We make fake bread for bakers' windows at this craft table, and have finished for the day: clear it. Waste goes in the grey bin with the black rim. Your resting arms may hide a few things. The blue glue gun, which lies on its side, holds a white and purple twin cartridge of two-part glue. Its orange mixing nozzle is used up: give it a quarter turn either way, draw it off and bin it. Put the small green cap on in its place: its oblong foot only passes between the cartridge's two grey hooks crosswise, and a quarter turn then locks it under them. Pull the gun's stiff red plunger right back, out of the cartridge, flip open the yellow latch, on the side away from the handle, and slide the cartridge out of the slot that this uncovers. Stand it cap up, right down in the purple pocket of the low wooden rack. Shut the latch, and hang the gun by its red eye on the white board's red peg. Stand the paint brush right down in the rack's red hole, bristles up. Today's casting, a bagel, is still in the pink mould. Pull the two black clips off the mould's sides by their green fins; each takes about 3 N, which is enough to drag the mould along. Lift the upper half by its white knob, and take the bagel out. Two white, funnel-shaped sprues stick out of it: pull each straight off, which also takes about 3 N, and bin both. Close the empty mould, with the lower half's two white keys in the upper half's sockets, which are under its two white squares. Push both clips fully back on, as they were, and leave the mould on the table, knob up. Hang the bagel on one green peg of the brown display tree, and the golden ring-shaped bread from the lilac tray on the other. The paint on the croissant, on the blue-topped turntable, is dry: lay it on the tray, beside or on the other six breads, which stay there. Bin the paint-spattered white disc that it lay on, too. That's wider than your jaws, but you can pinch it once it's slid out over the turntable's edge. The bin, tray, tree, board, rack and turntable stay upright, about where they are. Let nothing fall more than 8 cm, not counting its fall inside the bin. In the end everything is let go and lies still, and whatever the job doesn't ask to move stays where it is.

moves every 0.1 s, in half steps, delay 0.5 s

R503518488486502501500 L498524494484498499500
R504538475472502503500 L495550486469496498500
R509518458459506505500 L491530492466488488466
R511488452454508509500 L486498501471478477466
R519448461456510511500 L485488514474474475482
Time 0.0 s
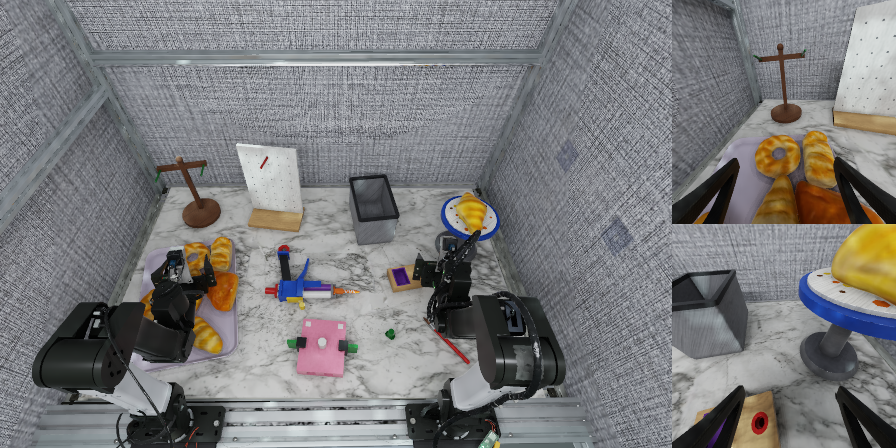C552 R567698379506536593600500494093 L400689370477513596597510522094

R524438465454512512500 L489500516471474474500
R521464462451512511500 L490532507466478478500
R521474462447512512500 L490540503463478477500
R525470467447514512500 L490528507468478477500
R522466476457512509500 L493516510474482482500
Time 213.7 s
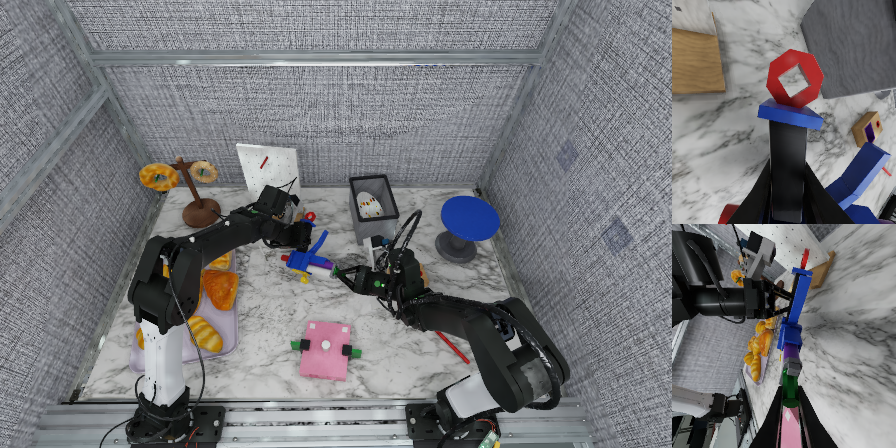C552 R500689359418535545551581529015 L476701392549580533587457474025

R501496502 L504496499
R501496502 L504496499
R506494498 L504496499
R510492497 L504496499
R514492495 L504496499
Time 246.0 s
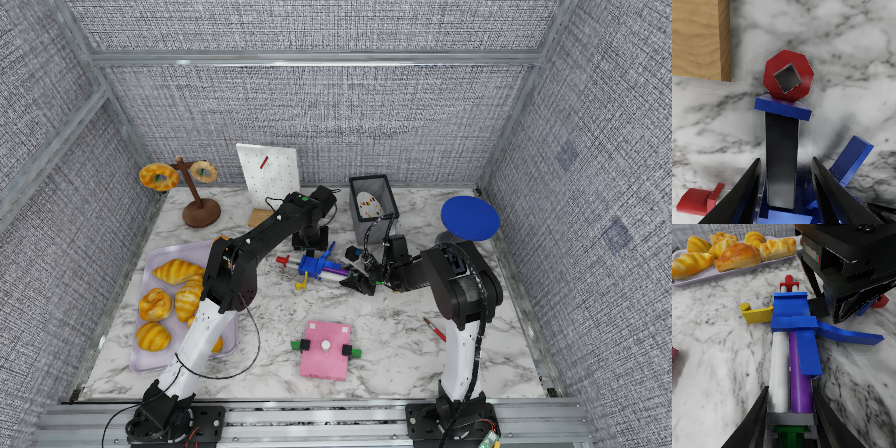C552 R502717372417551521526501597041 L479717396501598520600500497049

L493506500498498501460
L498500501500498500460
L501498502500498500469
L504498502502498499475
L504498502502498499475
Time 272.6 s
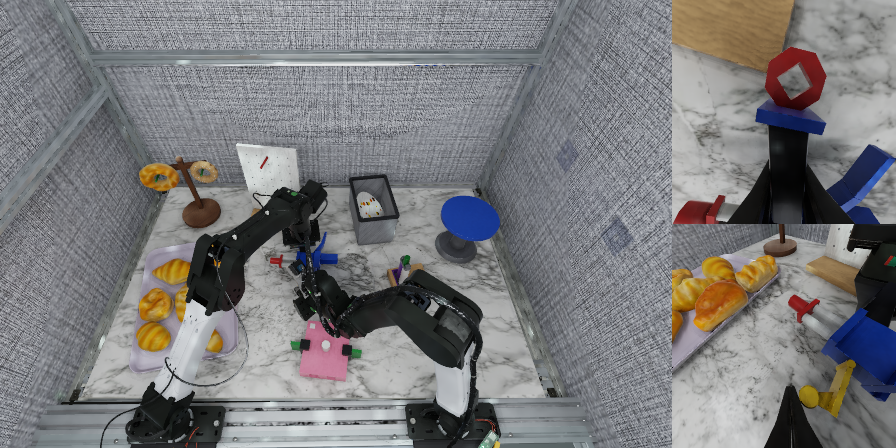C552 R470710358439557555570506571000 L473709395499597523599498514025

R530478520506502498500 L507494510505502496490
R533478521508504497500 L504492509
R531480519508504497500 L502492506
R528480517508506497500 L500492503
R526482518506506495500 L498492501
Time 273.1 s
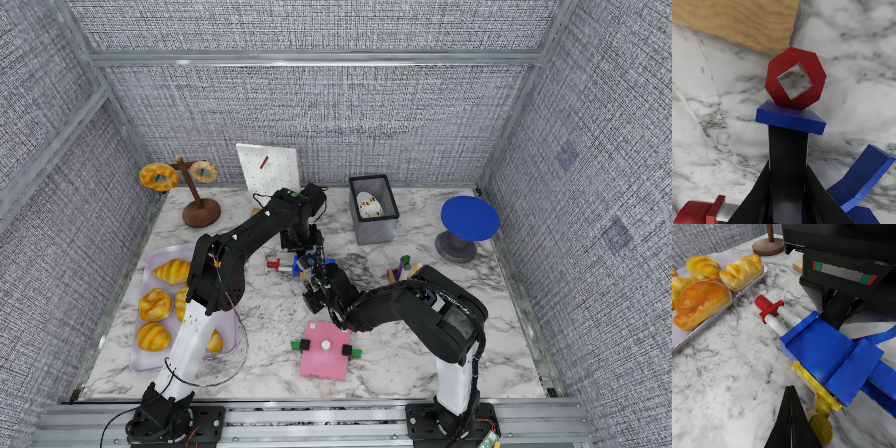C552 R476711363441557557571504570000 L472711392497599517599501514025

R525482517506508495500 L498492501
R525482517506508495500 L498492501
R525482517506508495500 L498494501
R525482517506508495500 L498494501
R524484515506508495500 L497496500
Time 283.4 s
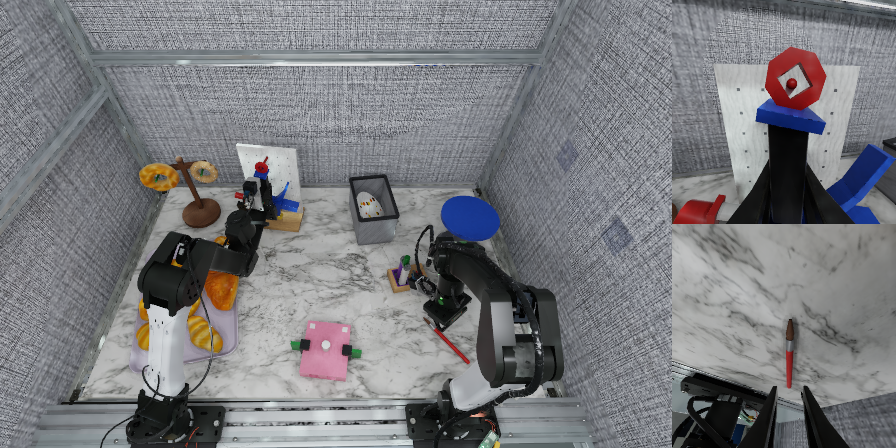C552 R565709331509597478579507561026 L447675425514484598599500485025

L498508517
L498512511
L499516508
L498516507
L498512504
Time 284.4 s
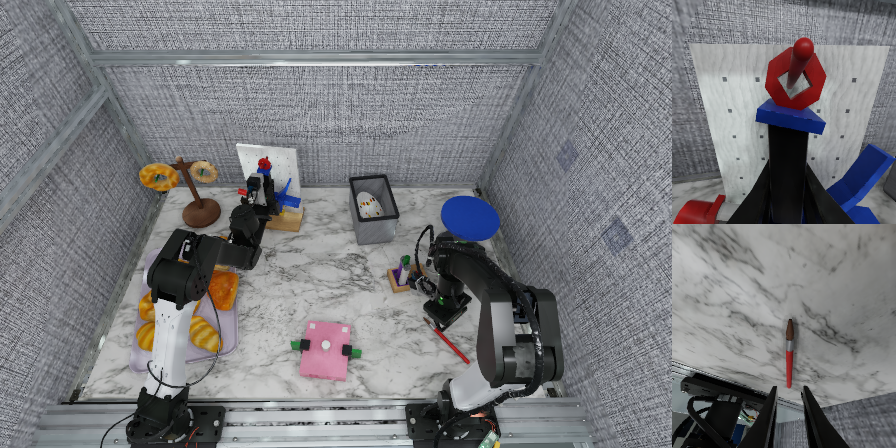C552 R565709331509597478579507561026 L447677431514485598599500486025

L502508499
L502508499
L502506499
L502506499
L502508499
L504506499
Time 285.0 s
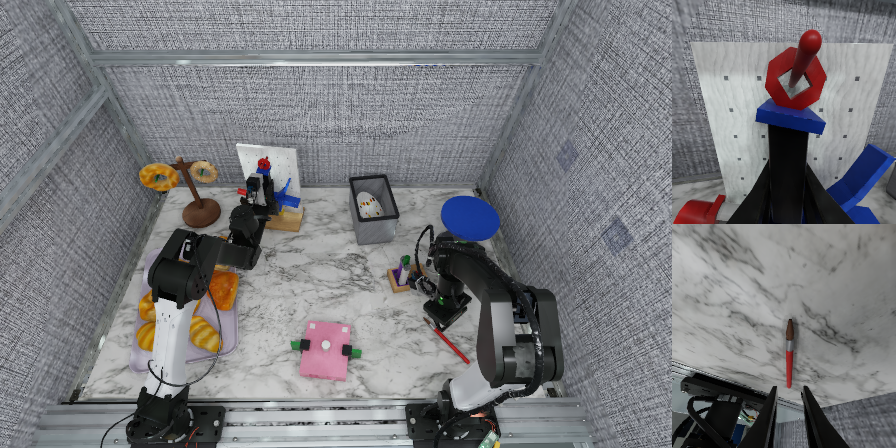C552 R565709331509597478579507561026 L447677431514484598599501486025

L502506499
L502506499
L502506499
L503506500
L502506499
L500506500
L500506500
L500506500
L500506500
L500506500
L500506500
L500506500
L500506500
R502518496 L500506500
R504532495 L500506500
R504532495 L500506500
R503530500 L500506500
R504530505 L500506500
R504530502 L500506500
R506530501 L500506500
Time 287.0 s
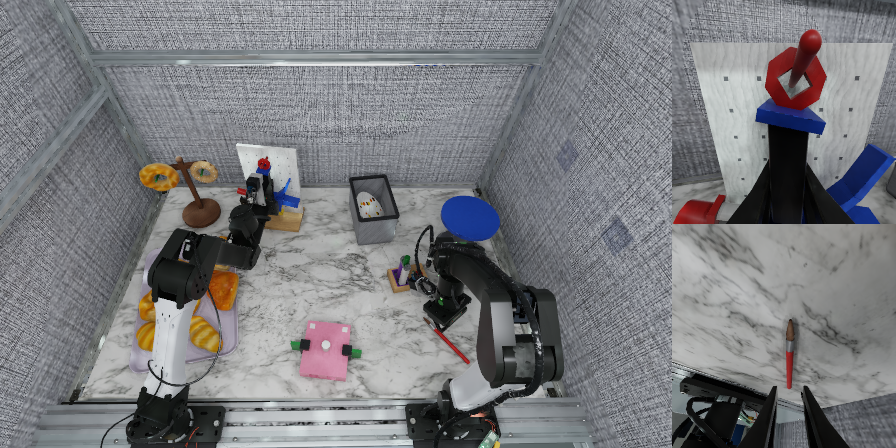C552 R565711329509597477579507561026 L446677431515484598599501485025

R506526501 L500504500
R506526498 L500504500
R506526498 L498506501
R506526498 L498504501
R504520499 L500504500
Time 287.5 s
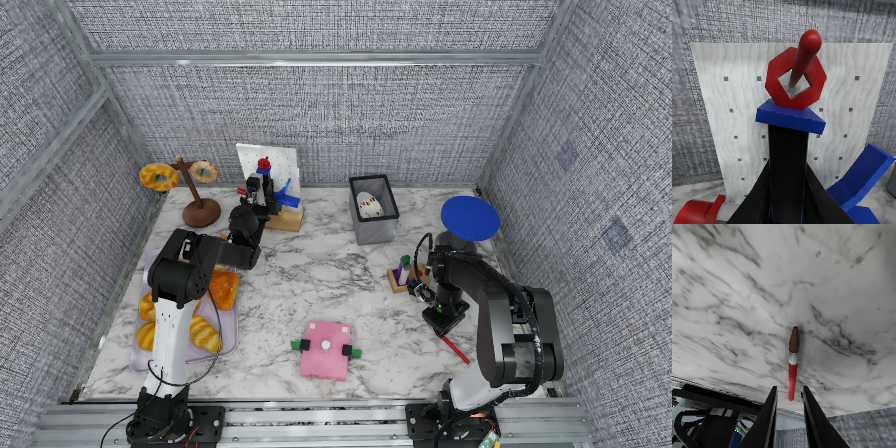C552 R565715329509597479579506561026 L446677431515484598599501485025

R503514500 L500504500
R503510500 L500504500
R503508498 L500504500
R503508498 L500504500
R503508498 L500504500
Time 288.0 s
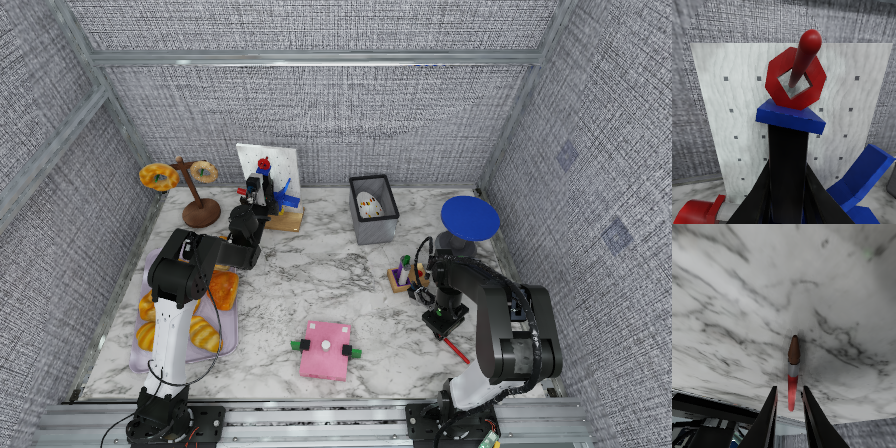C552 R566718328509597479579506561026 L446677431515484598599501485025

R503508498496498501475 L500504500
R502504499497500500475 L500504500
R501500502500500500491 L500504500
R500500500500500500493 L498504501
R500500500500500500493 L500504500
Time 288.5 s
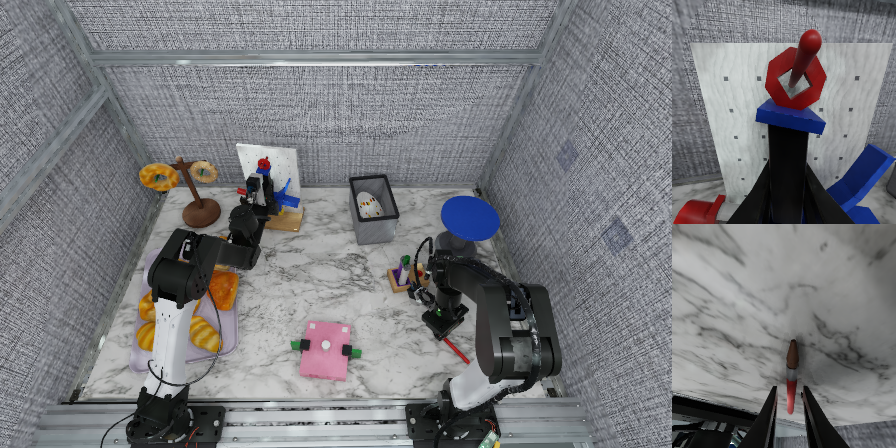C552 R566719329509597479579506561026 L446677431515484598599501485025

R501500502500500500493 L500504500
L500504500
L498504501
L498504501
L500504500
L500504500
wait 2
L500504500
R495474496500500503493 L500504500500500500523
R491448494498498507493 L500504500500500500523
R488428514514498515493 L500504500500500500520
R485414534530498520493 L499490498
R481420541542500526493 L499478498
R473432545544498529493 L499476498506500498500
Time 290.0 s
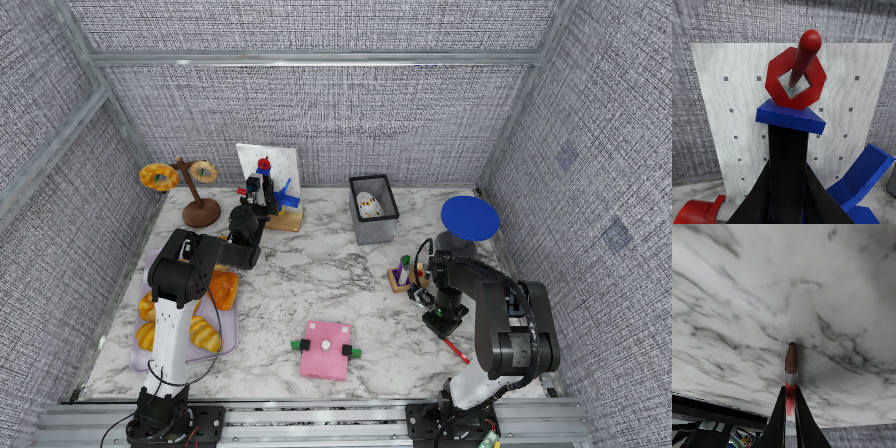C552 R566719328509597478579507561008 L446677431515484598599501485027

R472442546544496532493 L495474469508500497500
R471444554548496534493 L492472442512498496500
R472448556548496531493 L489480418508498497500
R471450554546494528493 L488464414510500497500
R471454551545494527493 L491456414512500496500
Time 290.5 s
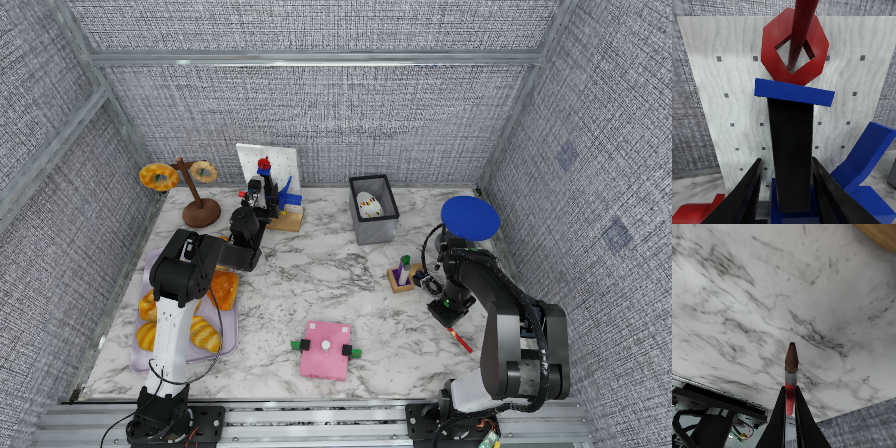C552 R566707334501600493579503561008 L447681431515487598599502485047

R474466539534494522493 L492444442516498495500
R474460542539496523493 L493444443518498494500
R473452550545494527493 L491448437516498495500
R473442557554496529493 L492450449515496494500
R473434565561496532493 L494442472518496494500
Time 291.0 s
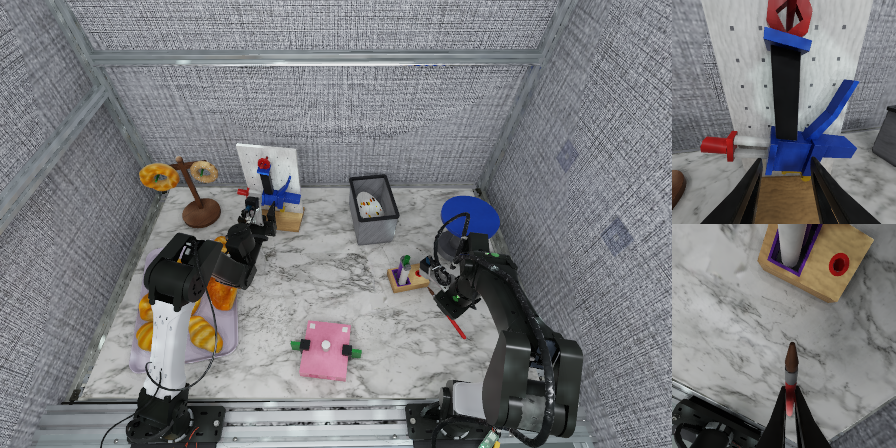C552 R564700341486598515579501561008 L444690417516494599599503484047

R472432566562494534493 L496438495518496494500
R471428569564494532493 L496444498516496495500
R474424572567494533493 L496448498514496495500
R472418570568494532493 L496450498514496495500
R477412569569494533493 L496456498512498496500
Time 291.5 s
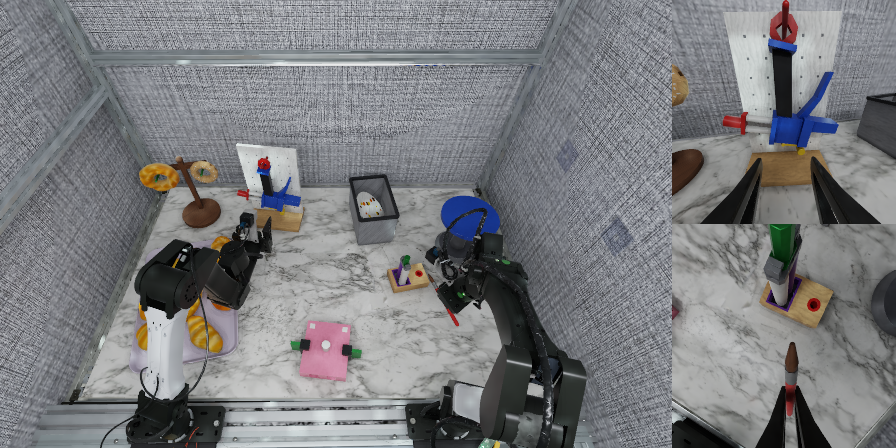C552 R563696347476592533580499560008 L443690407517495598599503483047

R477406569571494532493 L499472498508498497500
R479402565570494530493 L500492500
R478398561571494529493
R479396555571492529493 L501504502
R478398551571492529493 L501504502
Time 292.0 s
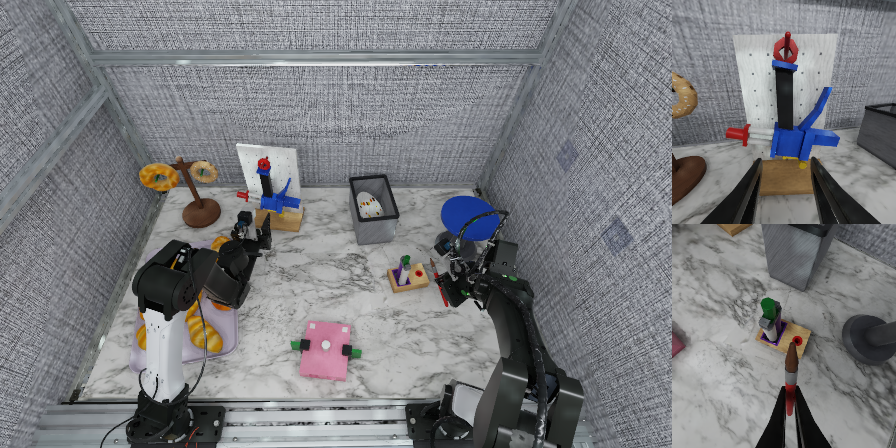C552 R561689357463571559581495558008 L443684407515488598599502485047

R475422541562492526493 L501504502
R472446533551490525493 L501504502
R474450522540490517493 L501504502
R477450519540490513493 L501504502
R476450518540490510493 L501504502
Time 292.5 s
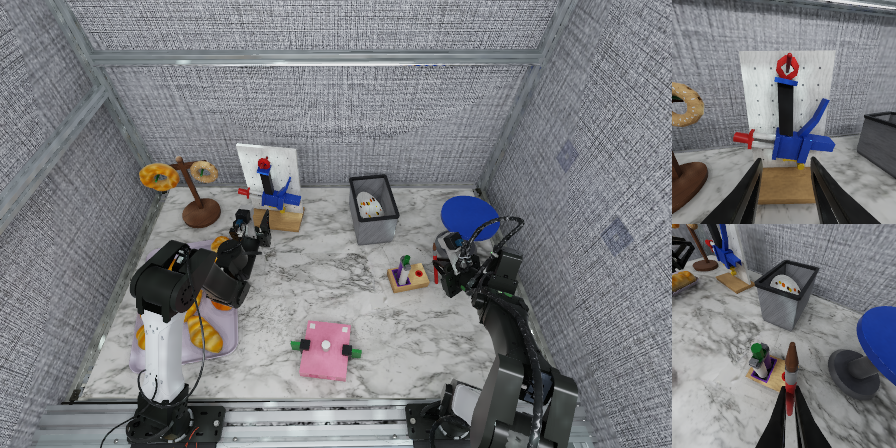C552 R560683366455544578584492553008 L443682407515486598599502486047

R474462515536490508493 L501504502
R474460509530490507493 L501504502
R476454505530490503493 L501504502
R480454503527490500493 L501504502
R480468500523490501493 L501504502
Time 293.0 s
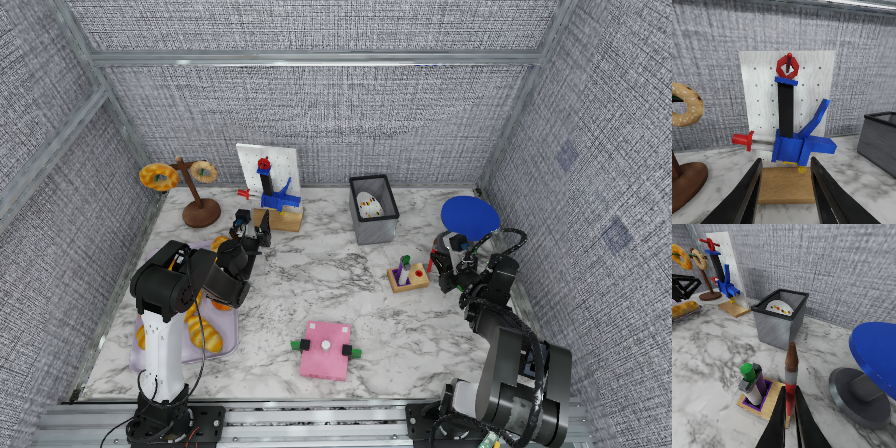C552 R560684371452527584586495551008 L443682407515486598599502486047

R479476498518490501493
R478476497517490500493
R479470495517490500493
R479464495519490499493
R479464495517490500493
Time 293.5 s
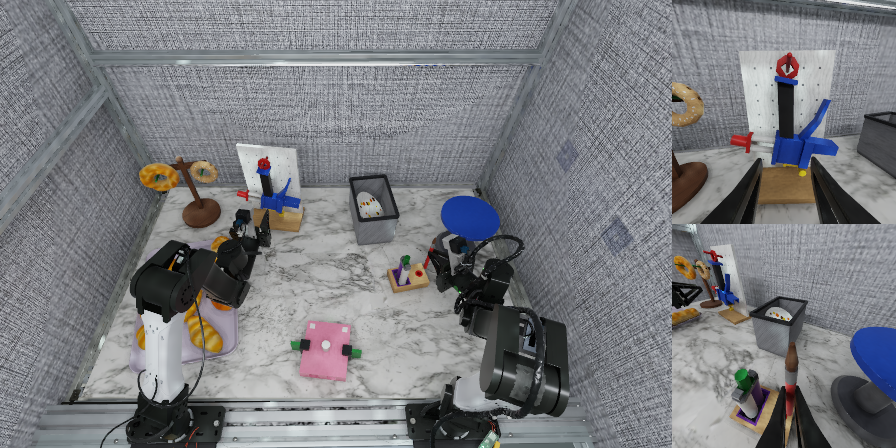C552 R559685372451521585586494551008 L443683407515486598599502486047

R479466495516490501493
R479468495516490501493
R479468495514490499493
R483472498513492500493
R489476498510496500493
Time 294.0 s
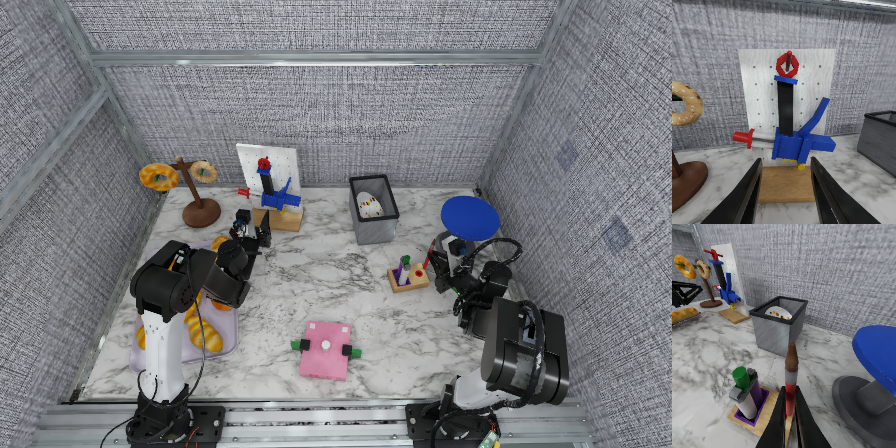C552 R559687373451520585586494551008 L443683407515487598599502485047

R494482499507498500493
R497488500
R500492500
R500494500
hold
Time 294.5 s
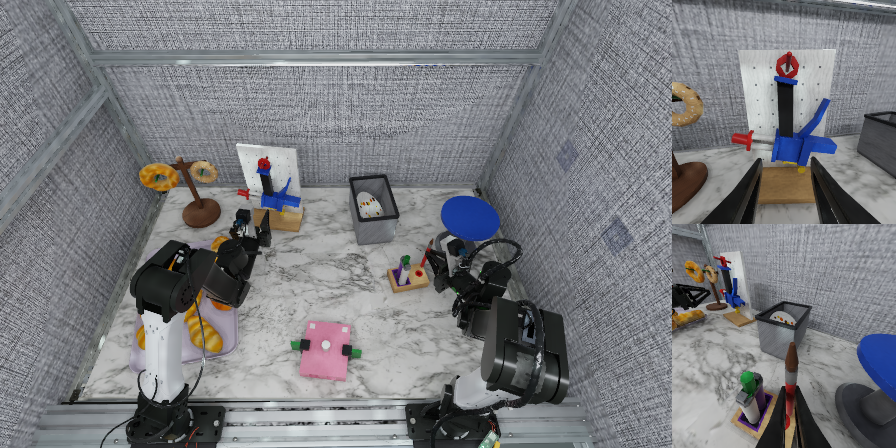C552 R557684372448515584584492554008 L443683407515487598599502485047

hold
hold
hold
R503502500
R503502500
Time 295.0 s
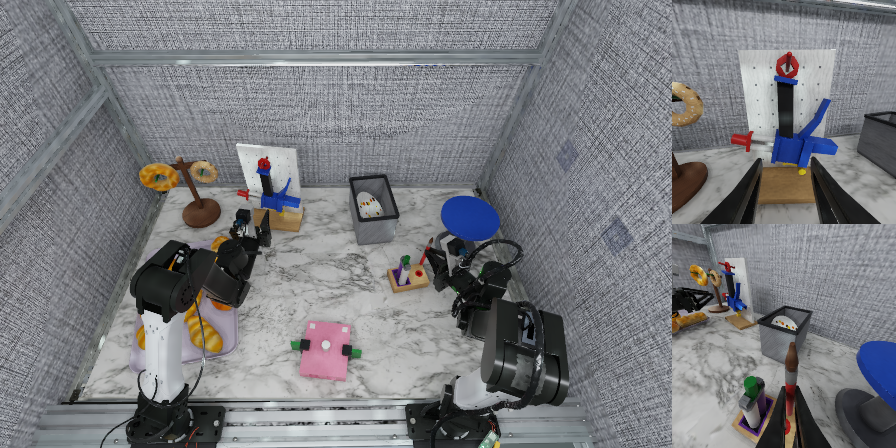C552 R556683372447514584584491554008 L443683407515487598599502485047

hold
R503504500
R503504500
R503504500
R503504500
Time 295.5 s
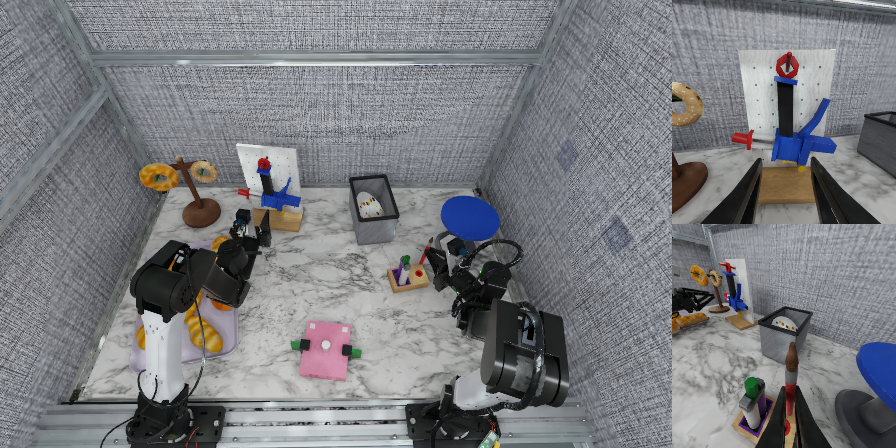C552 R556682372447513584584490554009 L443683407515487598599502485047

hold
hold
hold
hold
hold
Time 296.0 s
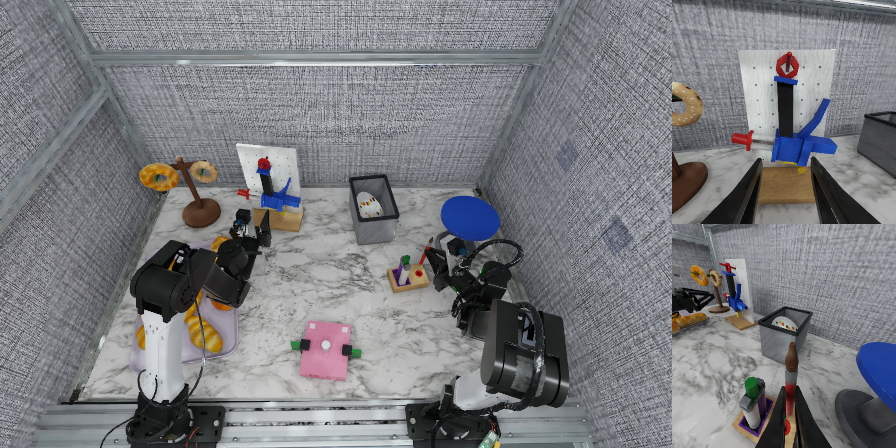C552 R556682372447514584584491554009 L443683407515487598599502485047

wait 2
R501510502497500500493
R502518503494502499493
R504526502492502499493
R504534502489502498493
R504532502490502500493
R501530502491502502493
R501526502491502502493
R503524500493500500493
R503522500493500500493
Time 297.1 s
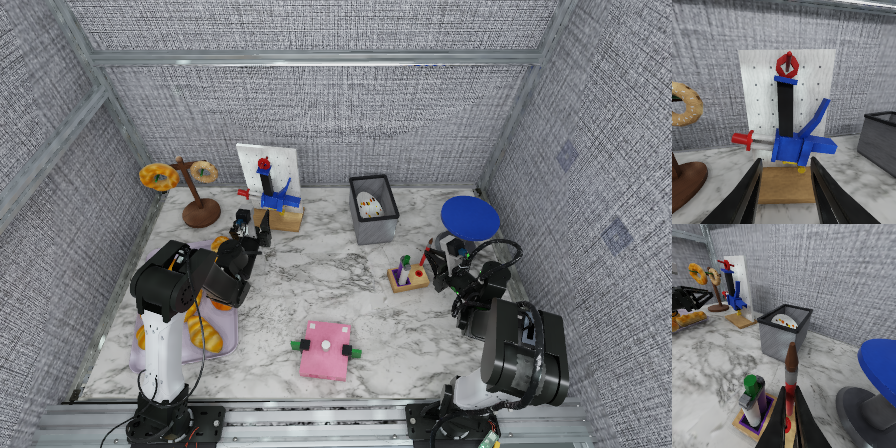C552 R556685372448516584584492554009 L443683407515487598599502485047

R500524500491500502493
R497524500492500503493
R498524501494500502493
R501524502494500502493
R500520500494500502493
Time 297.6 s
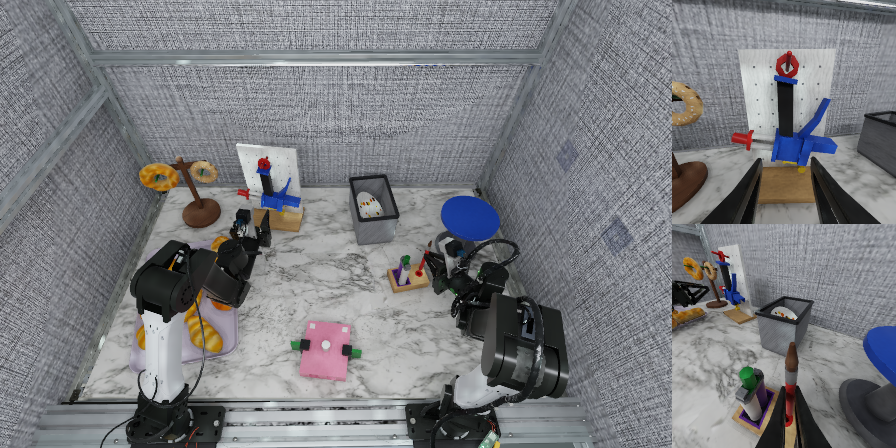C552 R557688372448520583584495554009 L443683407515487598599502485047

R500516500
R500518500496500501493
R500524500494500502493
R499526498492500503493
R499520498494500502493
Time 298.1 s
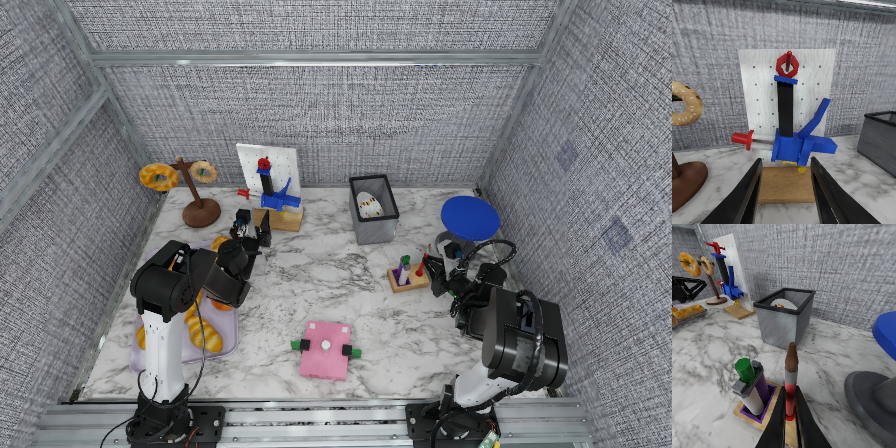C552 R557692372448523582584499554009 L443683407515487598599502485047

R499512498
R499508498
R499508498
R499508498
R499508498
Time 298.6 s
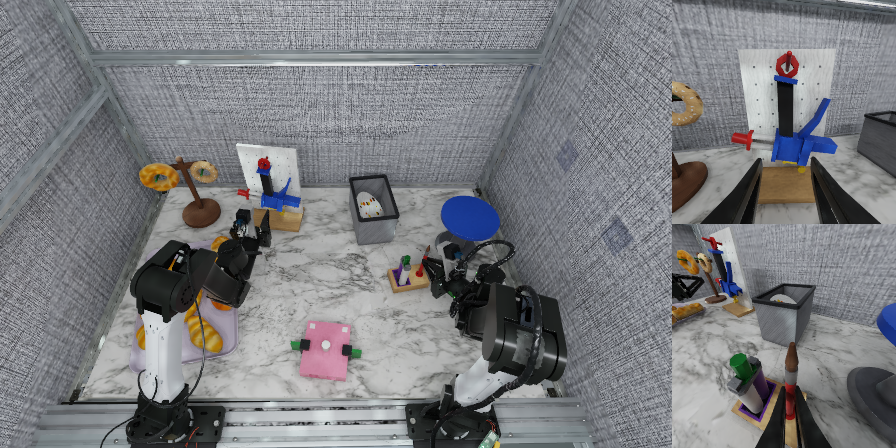C552 R557695372448524582585501553009 L443683407515487598599502485047

R499508498
R499508498
R499504498
R499504498
hold
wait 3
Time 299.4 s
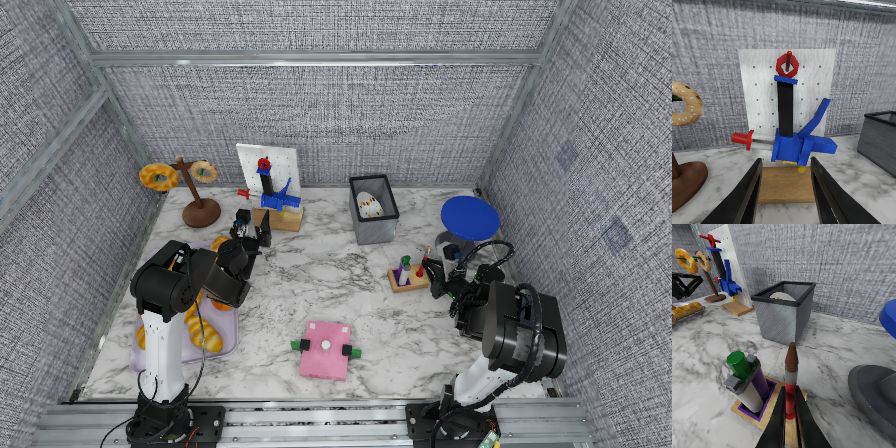C552 R557696372448525582585502553009 L443683407515487598599502485047

R499502498498500501533
R499502498498500501533
R499500498500498500523
R500496500
R498494501
R498494501
R506492485
R517488470500498500500
R523484461
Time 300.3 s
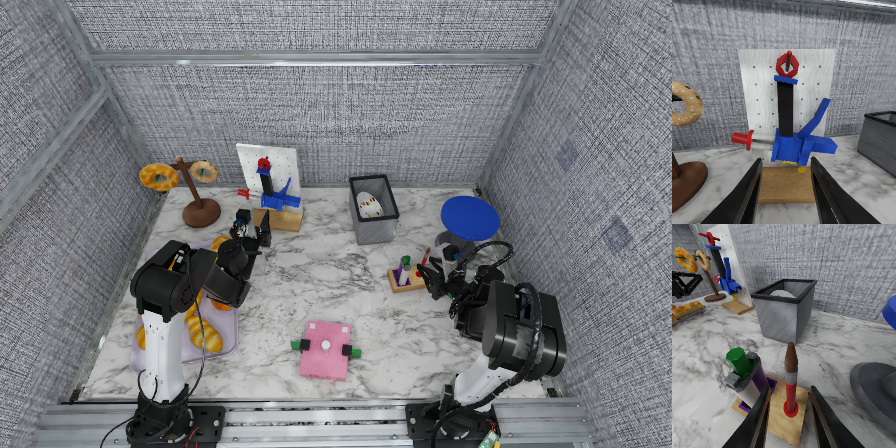C552 R557697372448526581584503554040 L443683407515487598599502485047

R523476461
R515480466503498498500
R509490471
R507496475
R506496478
R506492478
R506492478
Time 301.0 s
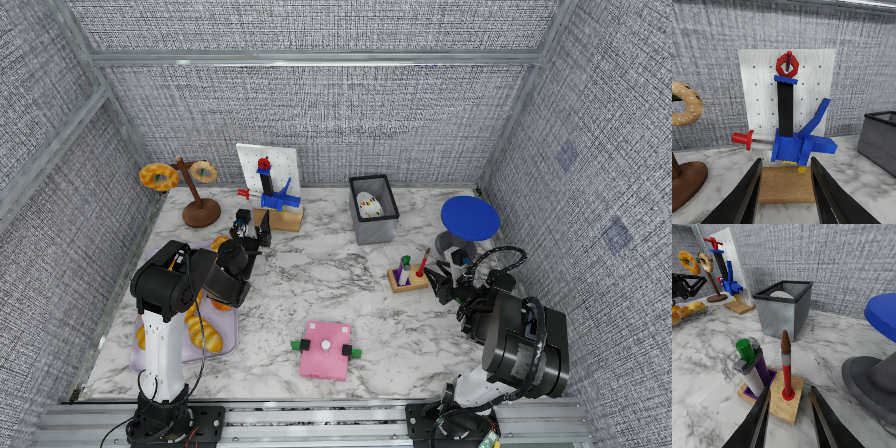C552 R561694366448525582585502553040 L443683407515487598599502485047

R506492478
R504494482
R499496486
R497498490
R498498491
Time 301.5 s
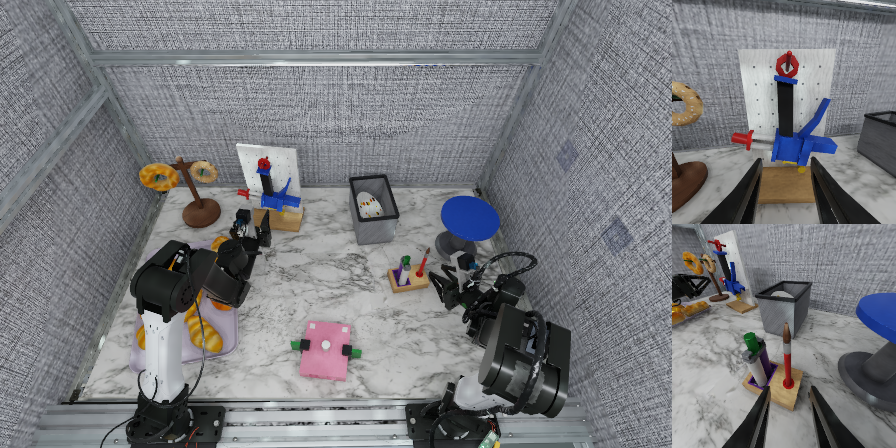C552 R563693363448525582585502553040 L443683407515487598599502485047

R500498493
R499496496
R499496496
hold
hold
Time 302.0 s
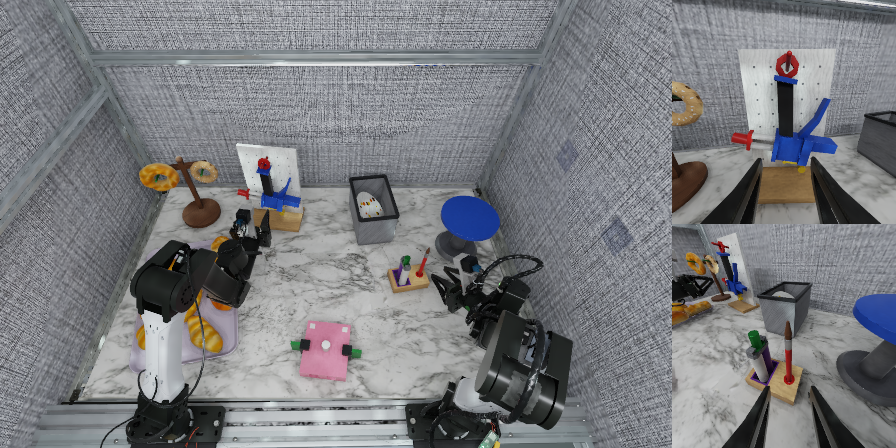C552 R564692361448525581584502554040 L443683407515487598599502485047

hold
hold
hold
hold
hold
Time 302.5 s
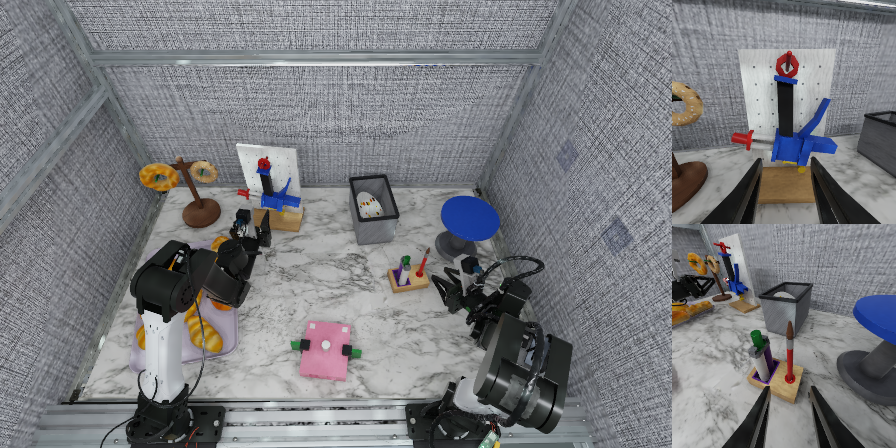C552 R564692360447525581584502554040 L443683407515487598599502485047

hold
hold
hold
hold
hold
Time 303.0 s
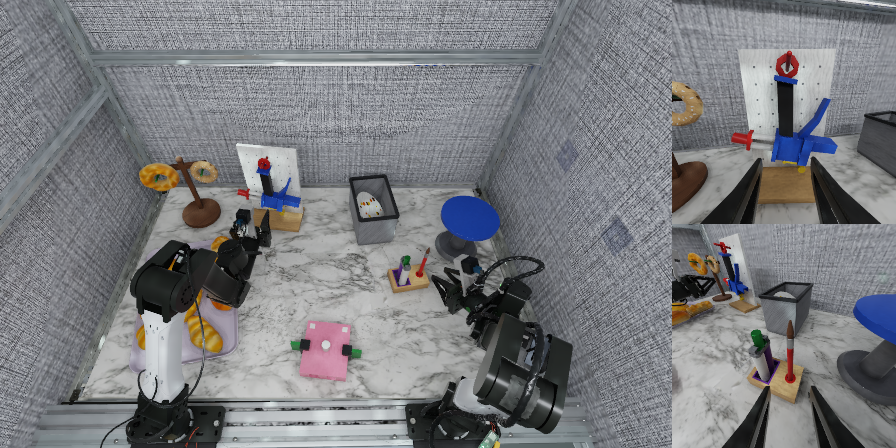C552 R564692360447525581584502554040 L443683407515487598599502485047

hold
hold
hold
hold
hold
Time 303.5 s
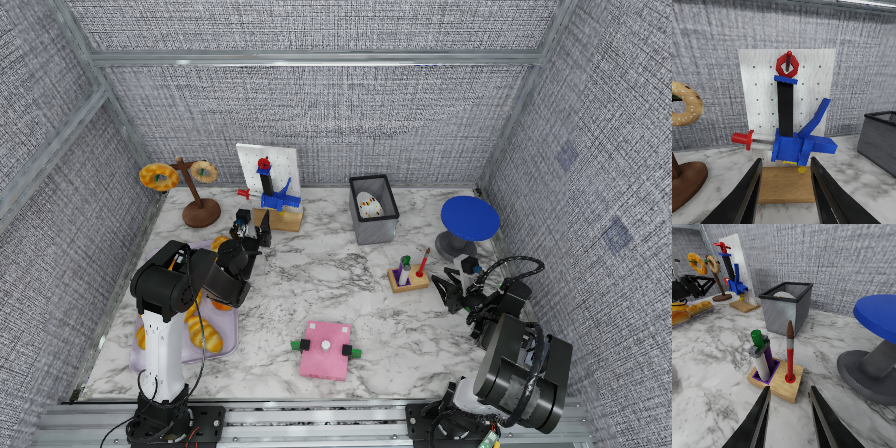C552 R564692360447525581584502554040 L443683407515487598599502485047

done
